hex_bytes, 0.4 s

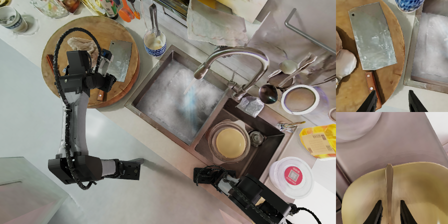R 440 923 -250, 33 93 14, 39 0 -92, 27. L -245 743 300, 20 87 45, 91 0 -41, 46. Camera 952, 0 98 20, 100 0 0

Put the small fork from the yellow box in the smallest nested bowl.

7FF8017FE80A802801FFF800800800800800800811
